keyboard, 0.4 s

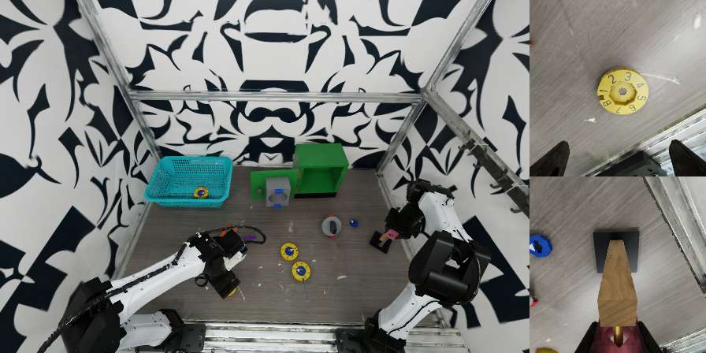R 475 746 368, 0 100 0, 79 0 -62, 34. L -137 782 215, 0 100 0, 72 0 -69, 89. Camera 873, 1 76 65, 100 -1 0

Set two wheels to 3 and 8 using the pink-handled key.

R> x34 L> x1
